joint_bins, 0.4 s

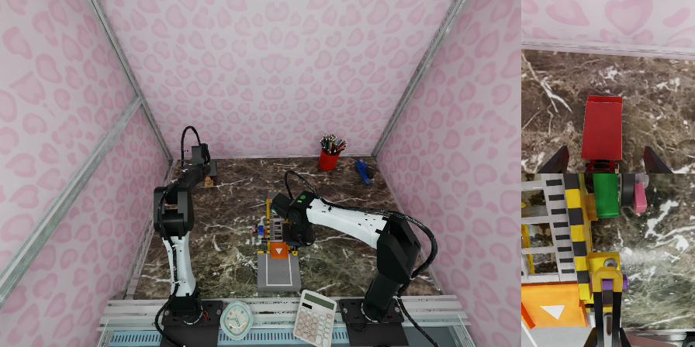R joints 49 102 80 -71 -4 54, 193 -57 104, -9 1 -100, -7 -100 0, 17. L joints 1 125 96 -15 -2 -2, 589 324 97, 70 6 -71, 8 -100 -1, 61. Camera -122 59 876, 65 1 -76, -1 -100 -2

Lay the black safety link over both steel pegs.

127 128 125 129 129 133 9 128 128 128 128 128 128 172
